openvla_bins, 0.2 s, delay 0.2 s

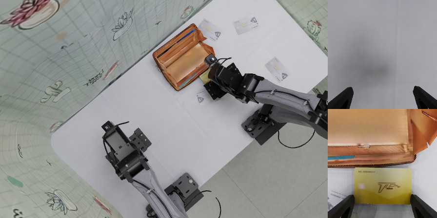R 194 -111 1269, -24 -24 94, 79 -61 5, 86. L -122 123 1156, -16 -10 98, 76 -65 6, 91. Camera 1280, 0 -9 -100

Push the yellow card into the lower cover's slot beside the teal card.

134 135 122 133 125 128 219 128 128 128 128 128 128 254
